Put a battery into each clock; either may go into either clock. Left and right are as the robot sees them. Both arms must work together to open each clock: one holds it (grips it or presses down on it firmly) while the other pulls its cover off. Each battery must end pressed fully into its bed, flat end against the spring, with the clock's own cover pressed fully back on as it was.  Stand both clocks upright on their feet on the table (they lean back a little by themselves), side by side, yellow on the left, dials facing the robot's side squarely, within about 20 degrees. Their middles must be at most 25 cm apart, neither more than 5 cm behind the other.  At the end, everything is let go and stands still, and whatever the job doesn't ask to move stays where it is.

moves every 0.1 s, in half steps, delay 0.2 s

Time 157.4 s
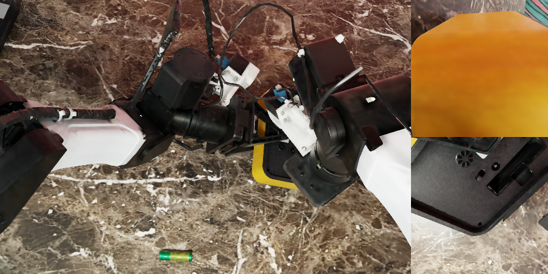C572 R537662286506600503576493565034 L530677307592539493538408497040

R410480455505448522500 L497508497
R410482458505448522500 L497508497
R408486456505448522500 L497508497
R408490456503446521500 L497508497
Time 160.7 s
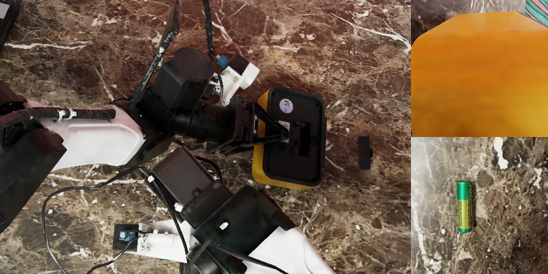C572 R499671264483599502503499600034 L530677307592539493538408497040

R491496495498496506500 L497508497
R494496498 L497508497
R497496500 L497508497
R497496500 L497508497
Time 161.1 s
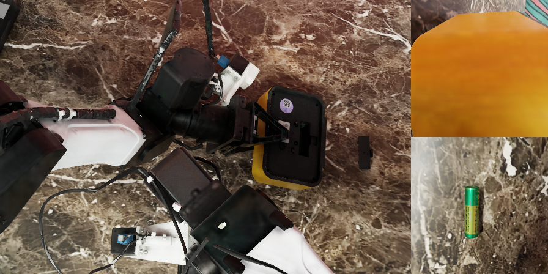C572 R498671263481598500501501600034 L530677307592539493538408497040

R497496500 L497508497
R499496502 L497510497
R499496502 L497508497
R499496502 L497508497
R499496502 L497508497
R499496502 L497508497
R499496502 L497508497
R474516499 L497508497
R456530497502502501500 L497508497
R449538496 L497508497
R462544502 L497510497
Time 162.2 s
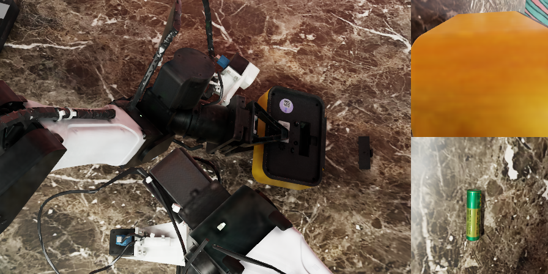C572 R496672262480598499499501600034 L530677307592539493538408497040

R478540510503508503500 L497508497
R487536512504508501500 L497508497
R494532508503508500500 L497508497
R496532505501506498500 L497508497
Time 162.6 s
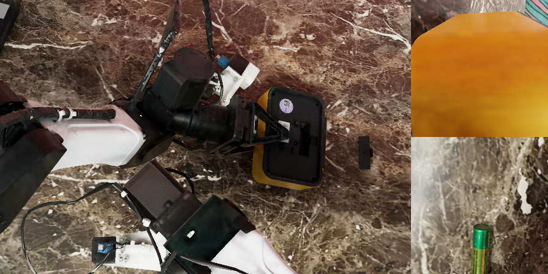C572 R491678261479598499499501600034 L530677307592539493538408497040

R500530503 L497508497
R502530501 L497508497
R502530501 L497508497
R502530501 L497508497
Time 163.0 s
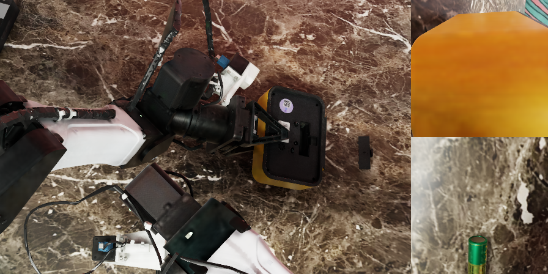C572 R490682261479598499500501600034 L530677307592539493538408497040

R502530501 L497508497
R503526500 L497508497
R504518501 L497508497
R504514501 L497508497
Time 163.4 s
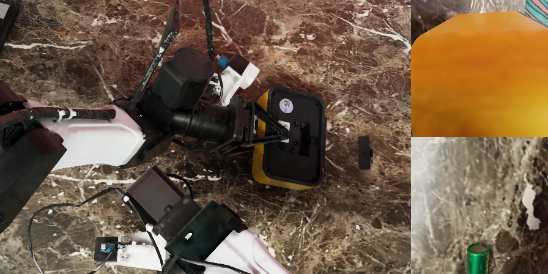C572 R490685261479598499500501600034 L530677307592539493538408497040

R503510500 L497508497
R506512500 L497508497
R506512500 L497508497
R506512500498504496500 L497508497
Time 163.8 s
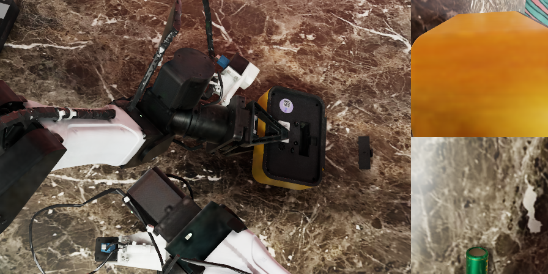C572 R490686262479598499500501600034 L530677307592539493538408497040

R507512498498504496500 L497508497
R506512500498504496500 L497508497
R506510500 L497508497
R506510500 L497508497
R504510498 L497508497
R503510500 L497508497
R504510501 L497508497
R504510501 L497508497
R503508500 L497508497
R504508501 L497508497
R504508501 L497508497
R503508500 L497508497
R503508500 L497508497
R504508501 L497508497
R503508500 L497508497
R503508500 L497508497
R503508500 L497508497
R504508501 L497508497
R504508501 L497508497
R504512501 L497508497
R503516500 L497508497
R504516501 L497508497
R506514500 L497508497
R506510500 L497508497
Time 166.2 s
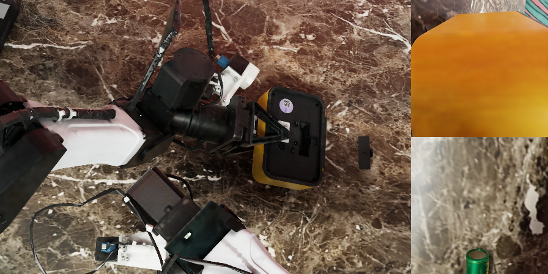C572 R490686262479598499501501600034 L530677307592539493538408497040

R506510500 L497508497
R506508500 L497508497
R506508500 L497508497
R506508500 L497508497
R506508500 L497508497
R506508500 L497508497
R504508498 L497508497
R506506500 L497508497
R504504501 L497508497
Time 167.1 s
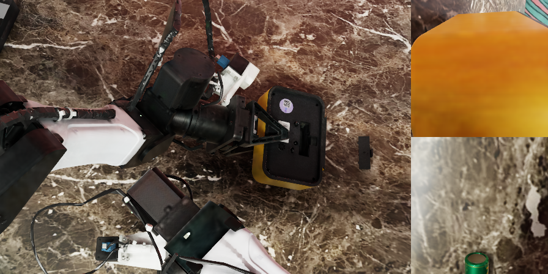C572 R490687261480598499501501600034 L530677307592539493538408497040

L497508497
L497508497
L497508497
L497508497
L497508497
R503502500501500498473 L497508497
R503502500501500498473 L497508497
R501500498501500498487 L497508497
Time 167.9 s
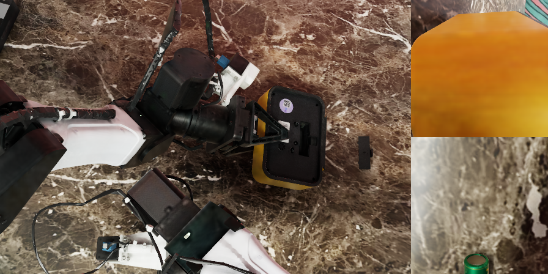C572 R490687262480598500502501600020 L530677307592539493538408497040

R503500497500500497495 L497508497
L497508497
L497508497
L497508497
L497508497
L497508497
L497508497
L497508497
L497508497
L497508497
L497508497
R503464497497512500490 L497508497
R503426497496522502490 L497508497
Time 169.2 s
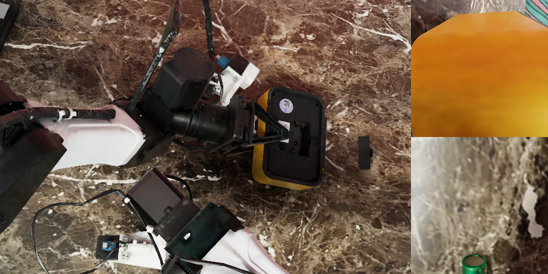C572 R490688262480598500502500600013 L530677307592539493538408497040

R510396498493536505490 L497508497
R510372501497546510490 L497508497
R521366502498552514490 L497508497
R537376497497556513490 L497508497
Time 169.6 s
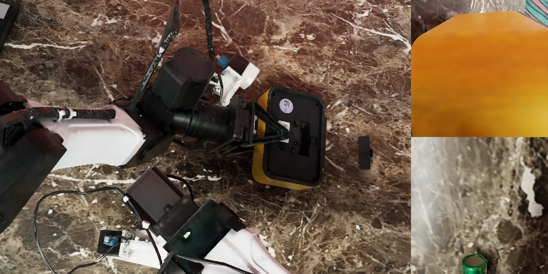C572 R492678261480598500518504598013 L530677307592539493538408497040

R556394495492558512490 L497508497
R565404495491558513490 L497508497
R574418500491556513490 L497508497
R578432501488554514490 L497508497
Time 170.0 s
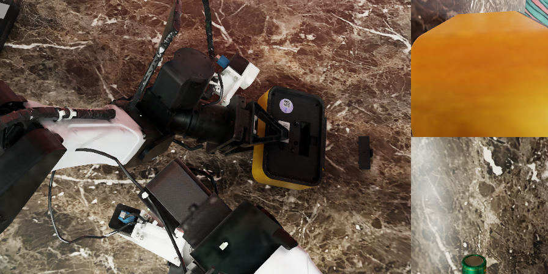C572 R498665262477597505542506591013 L530677307592539493538408497040

R554454498489538509490 L497508497
R552466507490536512490 L497508497
R558470515491538513490 L497508497
R544470513494530513490 L497508497
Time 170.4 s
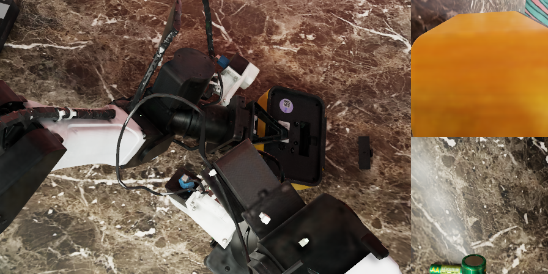C572 R510658264476597506563511577013 L530677307592539493538408497040

R550470524497534513490 L497508497
R549474529497536516490 L497508497
R536476523498528514490 L497508497
R547476532498534514490 L497508497
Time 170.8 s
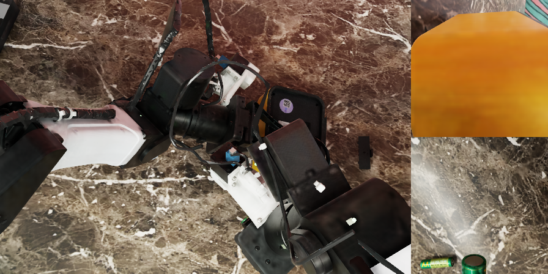C572 R519657269474596507576515563013 L530677307592539493538408497040

R548476536499536517490 L497508497
R535476530500528516490 L497508497
R539478541500532516490 L497508497
R538482548500534516490 L497508497
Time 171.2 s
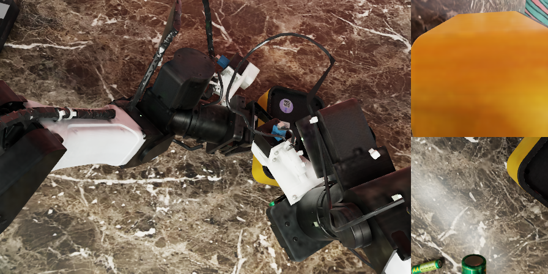C572 R529657275473596510587520546013 L530677307592539493538408497040

R526482543500528516490 L497508497
R529484559500532516490 L497508497
R523482572503536518490 L497508497
R514480564505528515490 L497508497
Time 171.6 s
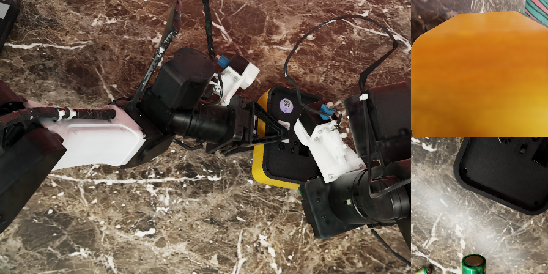C572 R536658279472595510593524529013 L530677307592539493538408497040

R508484567505530515490 L497508497
R502484565507528514490 L497508497
R499484570508528515490 L497508497
R498484561508522515490 L497508497
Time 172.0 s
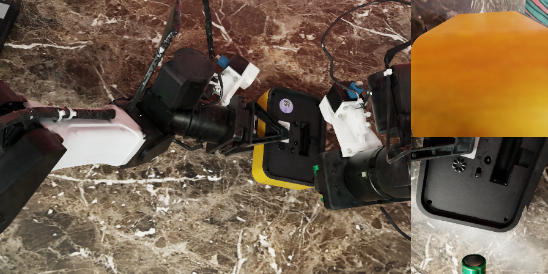C572 R539660287471595512595528513013 L530677307592539493538408497040

R499486551508520512490 L497508497
R498486546509518511490 L497508497
R495488540509516511490 L497508497
R496488539509514511490 L497508497
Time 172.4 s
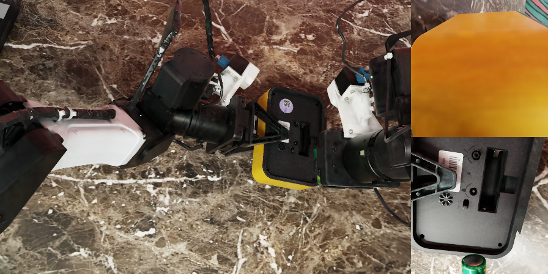C572 R540663292470594514595530503013 L530677307592539493538408497040

R497490537509514511490 L497508497
R497492534508514509490 L497508497
R497492531508512509490 L497508497
R498492527506510508490 L497508497
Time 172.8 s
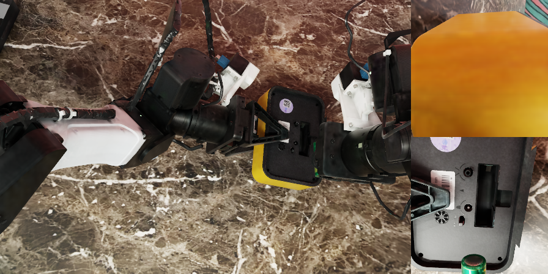C572 R540664296469594517595532496013 L530677307592539493538408497040

R498488521508506506490 L497508497
R497486519508504506490 L497508497
R497484516508502506490 L497508497
R498484514508500506490 L497508497
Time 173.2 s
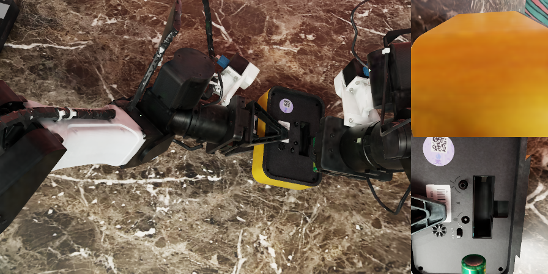C572 R540665297469593518594533492013 L530677307592539493538408497040

R498486514506500505490 L497508497
R497486513506500505490 L497508497
R497486513506500505490 L497508497
R497484513506500505490 L497508497
R497484513506500505490 L497508497
R497484513506500505490 L497508497
R497484513506500505490 L497508497
R497484513506498505490 L497508497
R497486513506498505490 L497508497
R500486513507500504490 L497508497
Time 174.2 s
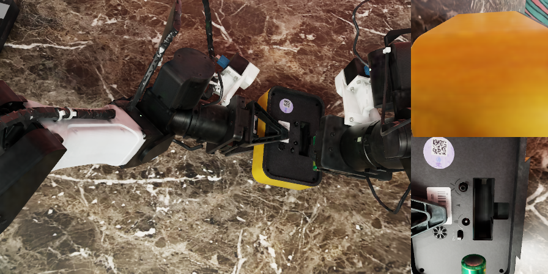C572 R540665297468593518594534491013 L530677307592539493538408497040

R498486512507500504490 L497508497
R498486512506498502490 L497508497
R499488510506498502490 L497508497
R499488510506498502490 L497508497
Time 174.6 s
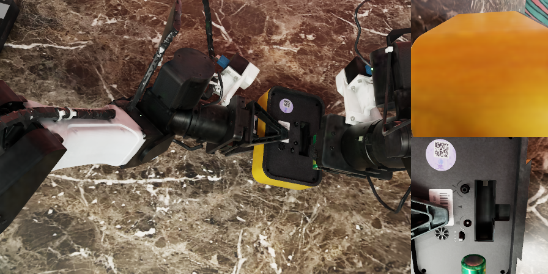C572 R539665298467593519593535492013 L530677307592539493538408497040

R499488510 L497508497
R498488509 L497508497
R498488509506498502490 L497508497
R498488509 L497508497
R498488509 L497508497
R499488507 L497508497
R499488507 L497508497
R497496534504500498490 L497508497
R496502554 L497508497
R496504554 L497508497
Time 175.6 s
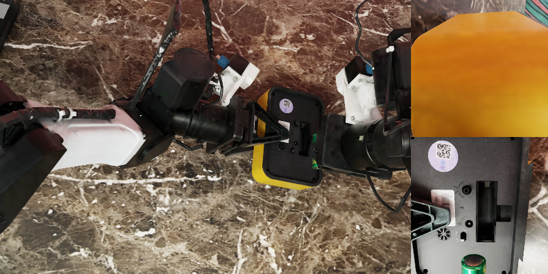C572 R539664298467592519593535492013 L530677307592539493538408497040

R499518536 L497508497
R500524518 L497508497
R500526518 L497508497
R501522514 L497508497
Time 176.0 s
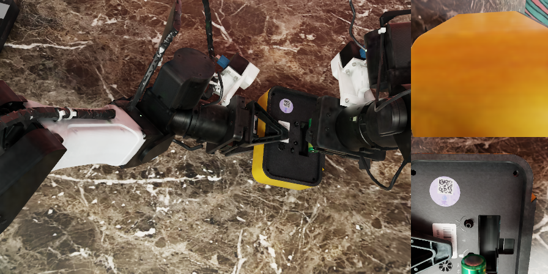C572 R539667305467592519593535492013 L530677307592539493538408497040

R501524508 L497508497
R502526501 L497508497
R501530498 L497508497
R503530497 L497508497
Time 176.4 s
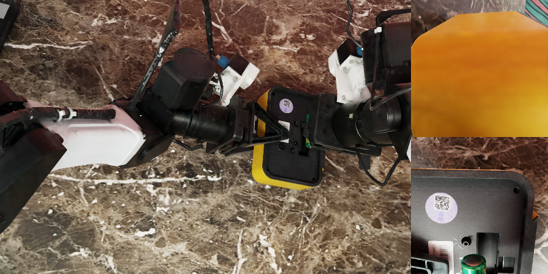C572 R538670307466592521593536492013 L530677307592539493538408497040

R504530498 L497508497
R503528497 L497508497
R501522498 L497508497
R501516498 L497508497
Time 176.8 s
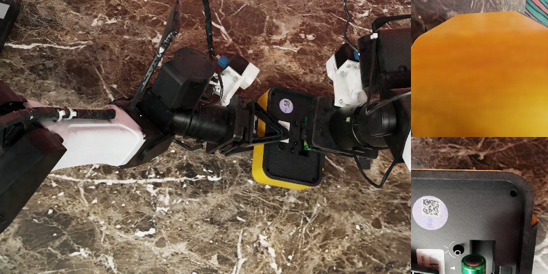C572 R538673307466592521593536492013 L530677307592539493538408497040

R501512498 L497508497
R503510497 L497508497
R503510497 L497508497
R502510494 L497508497
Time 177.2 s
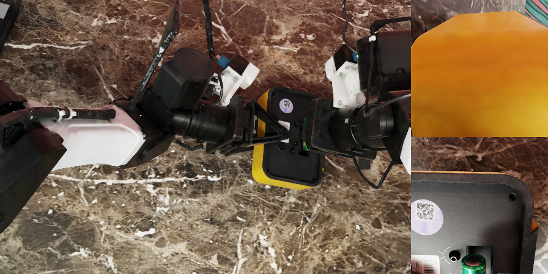C572 R538674307466592521593536492012 L530677307592539493538408497040

R502510494 L497508497
R502512494 L497508497
R502510494 L497508497
R502510494 L497508497
R502512494 L497508497
R502512494 L497508497
R502510494 L497508497
R502510494 L497508497
R502510494 L497508497
R502510494 L497508497
R502510494 L497508497
R502510494 L497508497
R503508497 L497508497
R503504500 L497508497
R503504500 L497508497
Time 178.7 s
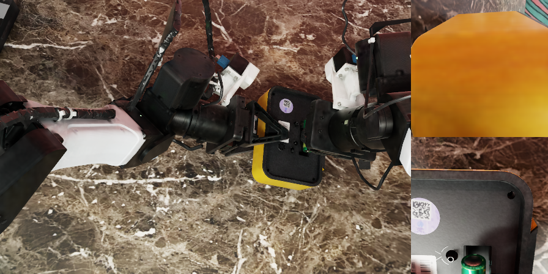C572 R538675307467592520593536492012 L530677307592539493538408497040

L497508497
L497508497
L497508497
L497508497
R503502500500502497514 L497508497
R502500501500502497510 L497508497
R502500501500502500507 L497508497
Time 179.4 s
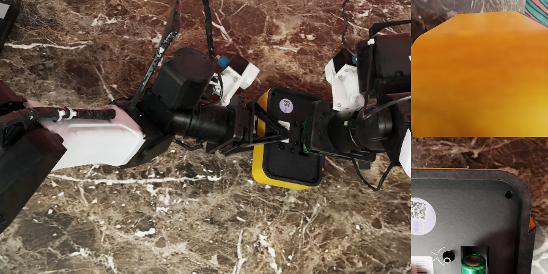C572 R539675307467592521593535492013 L530677307592539493538408497040

L497508497
L497508497
L497508497
R501488498492498501500 L497508497
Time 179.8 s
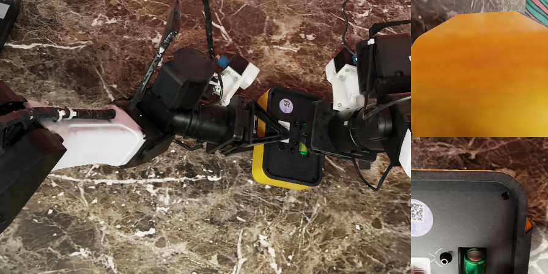C572 R539675307468592521593535492022 L530677307592539493538408497040

R505476497483494501500 L497508497
R504462498479492503500 L497508497
R503450497478488505500 L497508497
R499462486482490503500 L497508497
R496476480485492503500 L497508497
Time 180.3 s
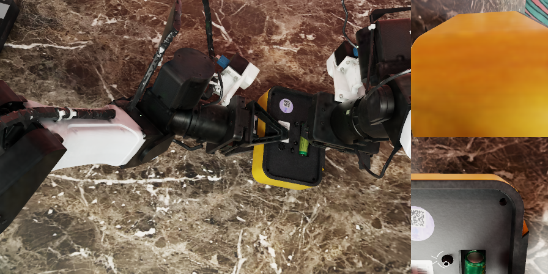C572 R540671310468594514594534491022 L530677307592539493538408497040

R495490475489494504479 L497508497
R495490485493494505479 L497508497
R494488495497494503494 L497508497
R494488498499496504500 L497508497
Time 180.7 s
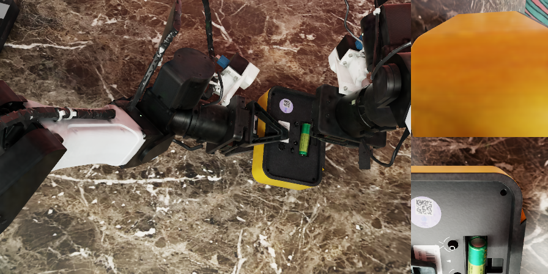C572 R540670307468594509594533490000 L530677307592539493538408497040

R494488500 L497508497
R494488500 L497508497
R495492512 L497508497
R495494522 L497508497
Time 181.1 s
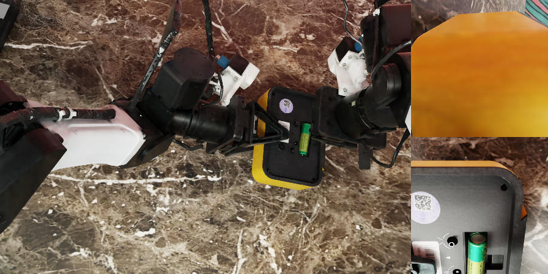C572 R540671307468594508594533490000 L530677307592539493538408497040

R495494527 L497508497
R498492521 L497508497
R498494512 L497508497
R496496505 L497508497
R496502505 L497508497
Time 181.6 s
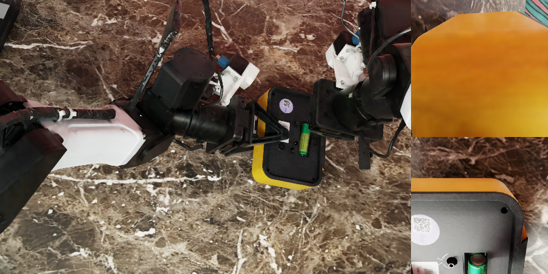C572 R540672310468594508594533490000 L530677307592539493538408497040

R496506505 L497508497
R495510503 L497508497
R496508502 L497508497
R496506499 L497508497
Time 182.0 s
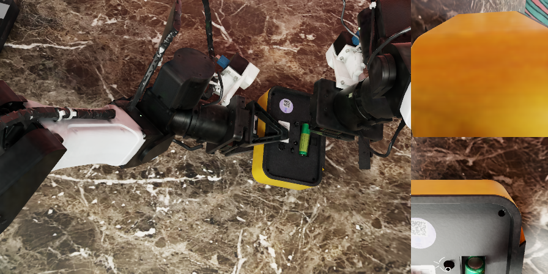C572 R540673310468594508594533490000 L530677307592539493538408497040

R497502497 L497508497
R495502496 L497508497
R495502496 L497508497
R495502496 L497508497
